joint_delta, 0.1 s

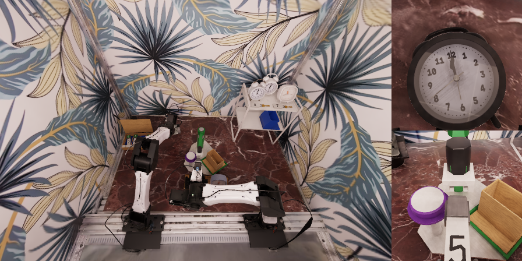R joints 83 110 85 -61 66 87, 202 38 176, 90 -9 -42, -11 -99 -2, 20. L joints -13 129 96 -19 -17 -21, 566 226 51, 62 15 -77, 22 -97 -1, 90. Camera -94 68 887, 62 -3 -79, -1 -100 3

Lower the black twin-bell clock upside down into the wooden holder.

R484489485539494455486 L500500500500500500501
